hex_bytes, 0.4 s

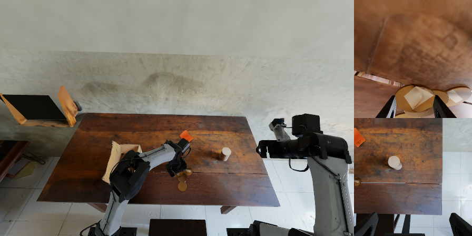R 401 552 323, 0 89 45, 100 0 0, 95. L 29 850 345, 16 98 -7, 87 -11 49, 49. Camera 867, 2 74 67, 100 -3 0

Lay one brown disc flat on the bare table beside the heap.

8008008008008008000007AC6DD6D37D889881F8EC
